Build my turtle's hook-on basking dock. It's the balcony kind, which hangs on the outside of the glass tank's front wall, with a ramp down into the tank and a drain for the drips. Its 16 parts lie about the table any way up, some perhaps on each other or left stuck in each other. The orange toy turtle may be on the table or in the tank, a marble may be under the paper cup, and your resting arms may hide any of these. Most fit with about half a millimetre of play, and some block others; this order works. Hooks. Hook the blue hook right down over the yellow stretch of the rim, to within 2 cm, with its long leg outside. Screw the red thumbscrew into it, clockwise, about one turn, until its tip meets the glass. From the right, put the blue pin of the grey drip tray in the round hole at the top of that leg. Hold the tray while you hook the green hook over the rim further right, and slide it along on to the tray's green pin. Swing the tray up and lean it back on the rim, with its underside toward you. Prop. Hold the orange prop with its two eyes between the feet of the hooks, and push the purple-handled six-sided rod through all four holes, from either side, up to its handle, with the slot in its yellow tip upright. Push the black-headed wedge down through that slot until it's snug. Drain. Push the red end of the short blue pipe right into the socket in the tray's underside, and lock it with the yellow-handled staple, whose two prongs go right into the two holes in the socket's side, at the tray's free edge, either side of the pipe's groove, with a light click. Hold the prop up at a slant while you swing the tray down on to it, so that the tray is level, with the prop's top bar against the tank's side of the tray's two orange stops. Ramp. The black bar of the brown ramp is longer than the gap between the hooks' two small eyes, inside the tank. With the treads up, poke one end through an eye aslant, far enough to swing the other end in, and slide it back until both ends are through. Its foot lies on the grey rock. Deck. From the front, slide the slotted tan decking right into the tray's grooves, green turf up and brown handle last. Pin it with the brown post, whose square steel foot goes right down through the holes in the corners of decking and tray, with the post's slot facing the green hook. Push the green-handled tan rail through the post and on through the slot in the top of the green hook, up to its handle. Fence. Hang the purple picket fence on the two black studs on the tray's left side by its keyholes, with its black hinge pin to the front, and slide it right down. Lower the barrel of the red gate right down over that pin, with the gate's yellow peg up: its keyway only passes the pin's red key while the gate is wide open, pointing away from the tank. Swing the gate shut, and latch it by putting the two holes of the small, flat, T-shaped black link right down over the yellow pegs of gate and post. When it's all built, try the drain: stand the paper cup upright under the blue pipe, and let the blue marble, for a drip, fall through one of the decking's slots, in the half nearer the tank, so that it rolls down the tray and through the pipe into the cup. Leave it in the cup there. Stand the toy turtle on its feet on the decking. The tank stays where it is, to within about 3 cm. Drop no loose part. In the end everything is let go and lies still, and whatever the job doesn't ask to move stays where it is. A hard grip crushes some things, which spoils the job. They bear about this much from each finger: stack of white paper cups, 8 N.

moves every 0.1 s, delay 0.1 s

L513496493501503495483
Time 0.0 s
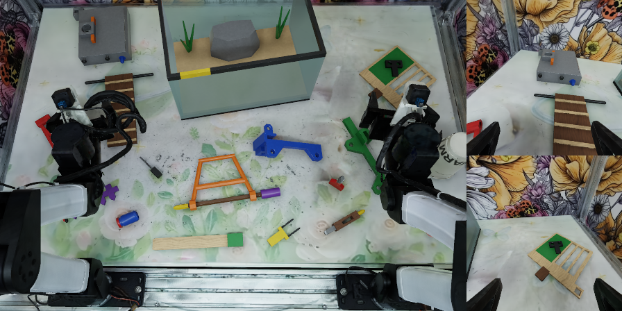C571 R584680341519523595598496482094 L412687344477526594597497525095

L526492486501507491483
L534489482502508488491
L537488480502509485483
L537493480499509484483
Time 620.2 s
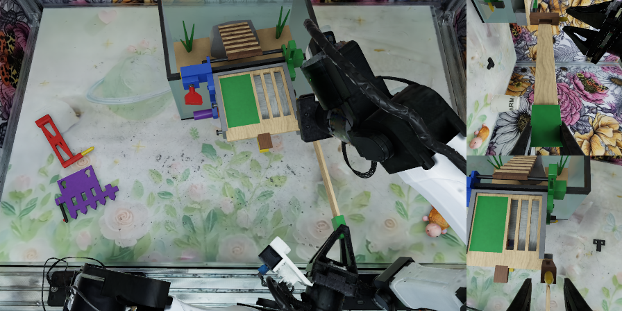C571 R530644317488583555598500522034 L540654266536499593499400499027

R499505504
R499505503
R499504502
R499504502
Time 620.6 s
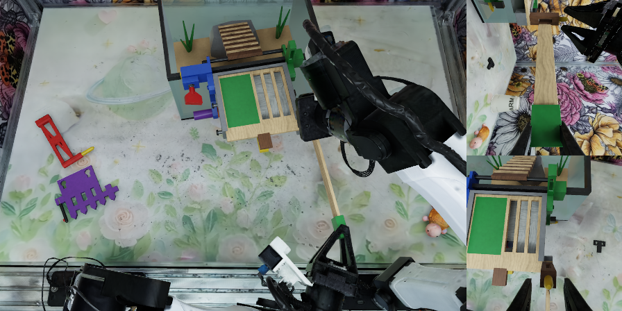C571 R530644318488582555598500522034 L540654266536499593499400499027

R499504502
R499504501
R499504501
R499502500
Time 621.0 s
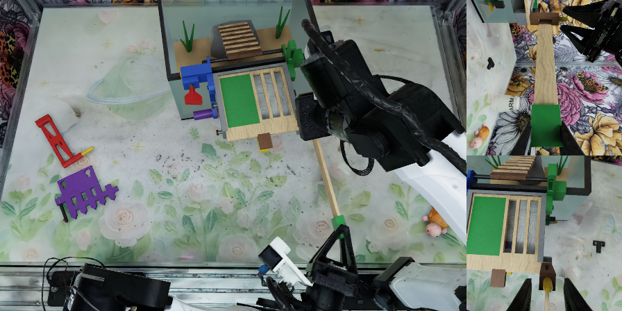C571 R530645318489583555598499522034 L540654266536499593499400499027

hold
hold
hold
R499500499500499501495
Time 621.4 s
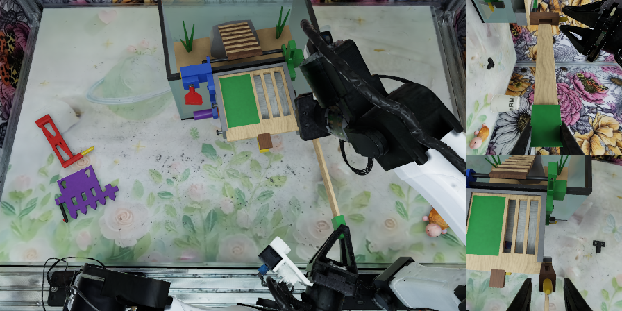C571 R530645318489583554597499522034 L540654266536499593499400499027

R499500499500500500495
R500500500500500500495
R500499500500500500495
R500499500500500500495
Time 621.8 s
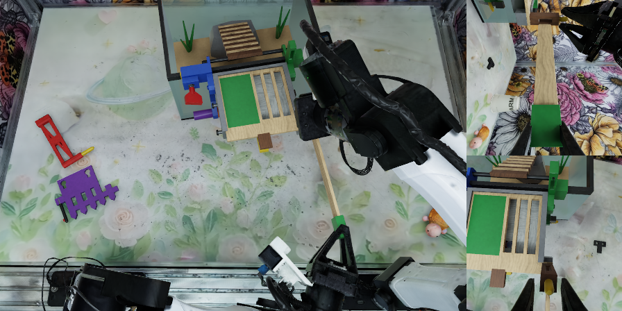C571 R529645318488583554597499523026 L540654266536499593499400500027

R500499500500500500495
R500499500500500500495
R500499500500500500495
R500499500500500500495
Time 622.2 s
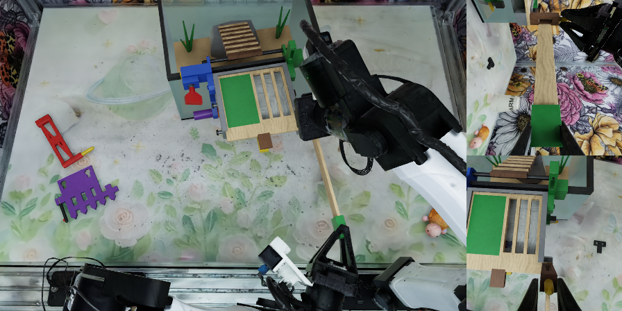C571 R529645318488583554597499523019 L540654266536499593499400500027

R500499500500500500495
R500499500500500500495
R500499500500500500495
R500499500500500500495
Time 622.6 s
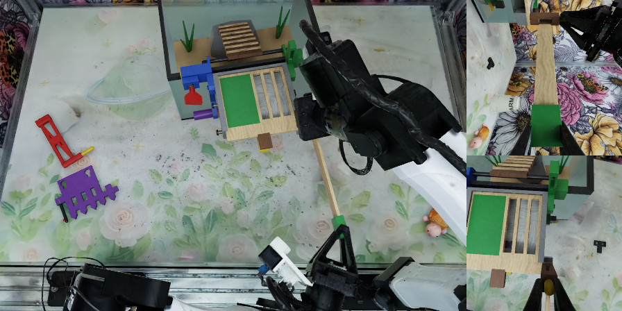C571 R529646318488583554597499523011 L540654266536499593499400500027

R500499499500500500495
R500498499500500500495
R500498499500500500495
R500498500500500501495
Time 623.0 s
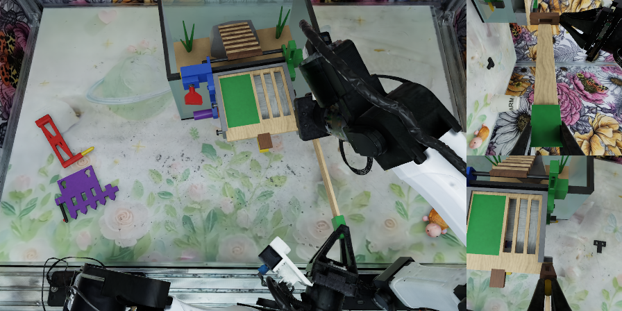C571 R529645318488583554597499523008 L540654266536499593499400500027

R500499500500500501508
hold
hold
hold
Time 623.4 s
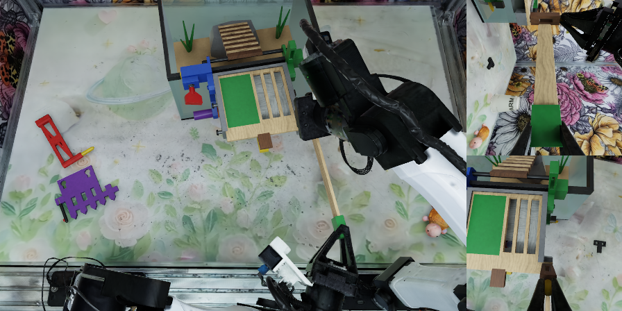C571 R529645318488583554597499523008 L540654266536499593499400500027

R500500498
R500500497
R500500497
R501500497
R501500497
R501500497
R501501497
R501501498
R501501498
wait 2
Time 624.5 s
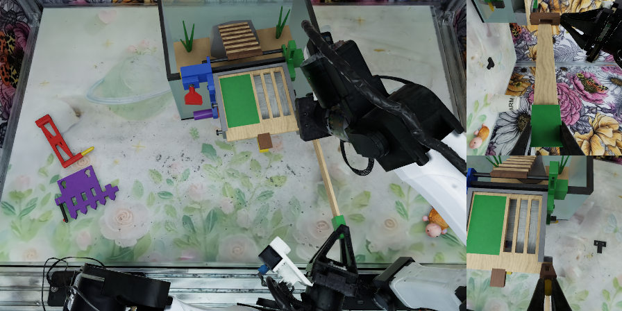C571 R530645318488583554597500523008 L540654266536499593499400500027

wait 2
L499499502
L498500504
L497499506
L496499508
L496499508
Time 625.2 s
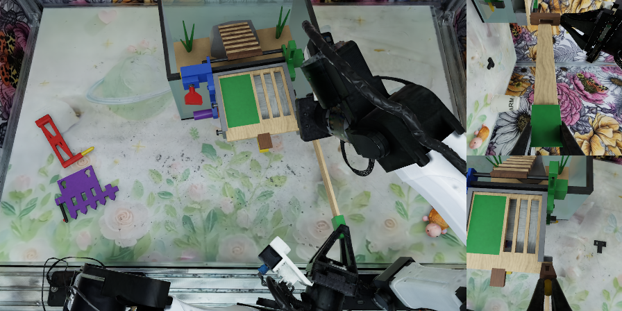C571 R530645318488583554597500523009 L540654266535499594499400500027

L496499507
L496498506
L497498505501501501490
L497498505
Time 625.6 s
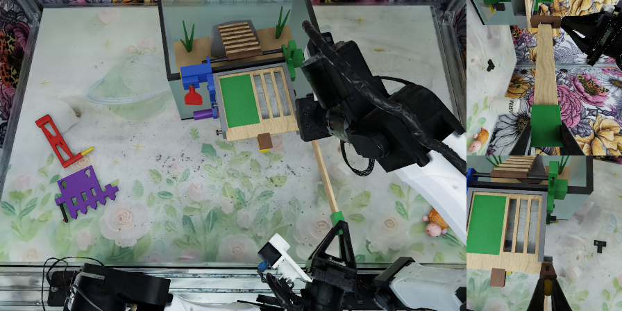C571 R530645318488583554597500523009 L540655267535499594499400500027

L497498504
L497498503
L497499503
L497499503
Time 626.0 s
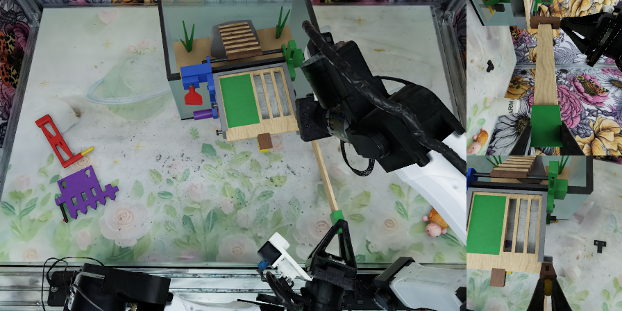C571 R530645318488583554597500523009 L540655268535499594500400499027

L497498503
L498495501
L498494501
L499494501
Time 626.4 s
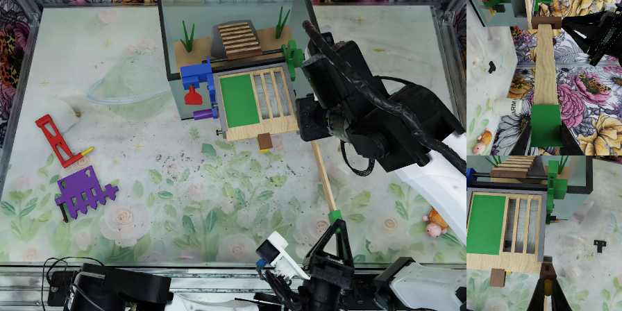C571 R530645318488583554597500522009 L539656268536499593501400499027

L499494501
L499496501
hold
hold
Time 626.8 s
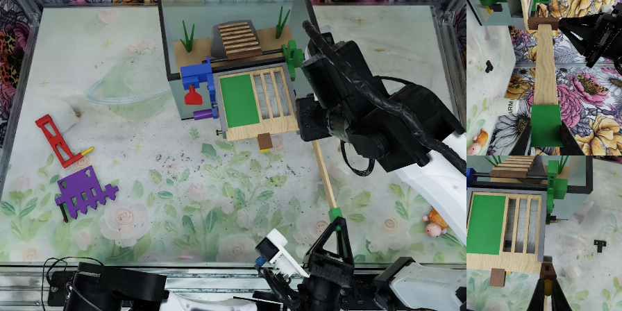C571 R530645318488583554597500522009 L539654269536499593499400499027

L500502499
L500502499
L500502499
L500502499
L500502499
L500502499
L500502499
hold
L501502501
L501501502
L501501504
L500501504
L500501506
L499501508
L499501509
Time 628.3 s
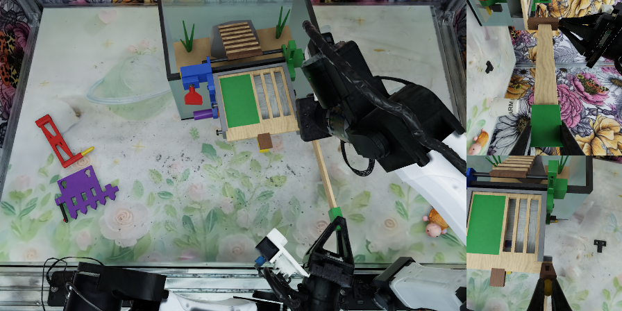C571 R530645318488583554597500522009 L539654269536499593500400499028

L498500509
L498500510
L498500510
L498499508
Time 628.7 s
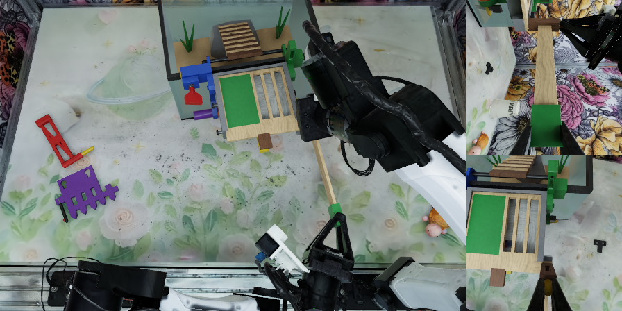C571 R530645318488583554597500522009 L539654271535499594501400499028

L498499505
L498499504
L498499503
L498499504
L498499503
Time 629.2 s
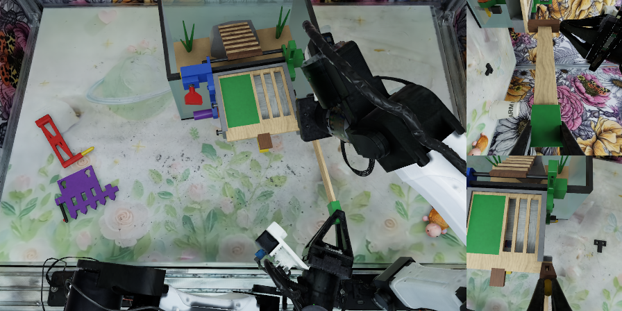C571 R530645318488583554597500522009 L539654272536499593501400499028

L499499502
hold
hold
hold
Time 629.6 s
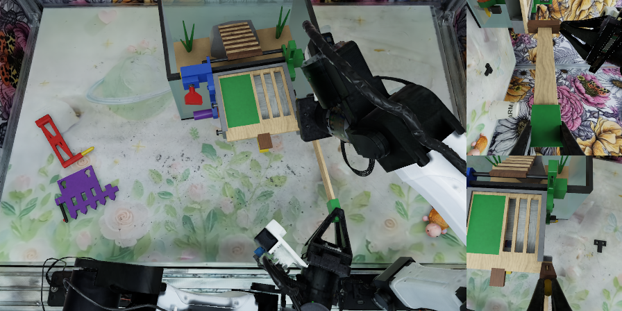C571 R530645318488583554597500522009 L539654273536499593500400499028

L499500505
L498500510
L497499514
L497500515
L498500509
L499500508
